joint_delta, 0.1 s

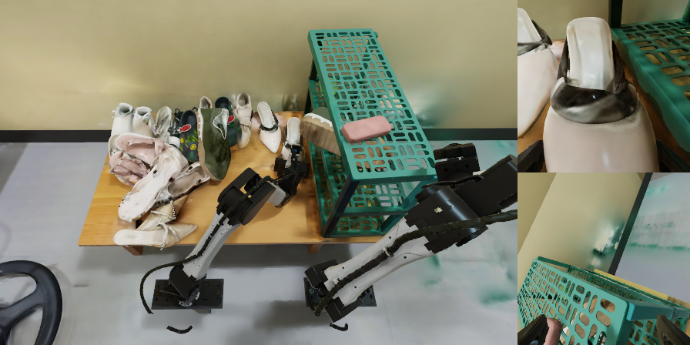R joints -64 60 104 -74 -27 34, 162 -391 461, 74 -50 -45, -65 -36 -67, 93. L joints -44 144 82 40 -31 -11, 494 -126 16, 93 -18 -33, -20 -98 -2, 90. Camera -149 26 953, 53 -1 -85, -1 -100 1

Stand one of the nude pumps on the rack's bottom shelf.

L483404404563493530460
